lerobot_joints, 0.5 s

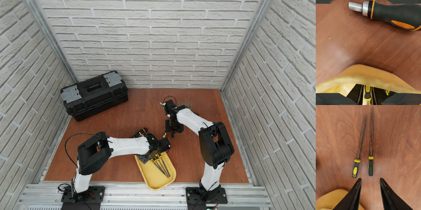R joints 27 105 75 -52 4 27, 335 -155 64, 15 -1 -99, -1 -100 0, 39. L joints -64 117 78 -55 -20 -113, 207 11 20, 27 20 -94, 73 -68 6, 15. Camera -112 -55 888, 62 -1 -79, 1 -100 1
{"right_j1.pos": 26.7, "right_j2.pos": 104.8, "right_j3.pos": 75.3, "right_j4.pos": -51.7, "right_j5.pos": 4.3, "right_j6.pos": 26.6, "right_grip.pos": 42, "left_j1.pos": -64.5, "left_j2.pos": 116.8, "left_j3.pos": 78.4, "left_j4.pos": -55.1, "left_j5.pos": -20.3, "left_j6.pos": -112.6, "left_grip.pos": 17}

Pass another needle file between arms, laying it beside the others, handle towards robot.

{"right_j1.pos": 26.7, "right_j2.pos": 104.8, "right_j3.pos": 75.3, "right_j4.pos": -51.7, "right_j5.pos": 4.3, "right_j6.pos": 26.6, "right_grip.pos": 43, "left_j1.pos": -64.7, "left_j2.pos": 114.7, "left_j3.pos": 81.9, "left_j4.pos": -63.9, "left_j5.pos": -19.6, "left_j6.pos": -112.9, "left_grip.pos": 0}
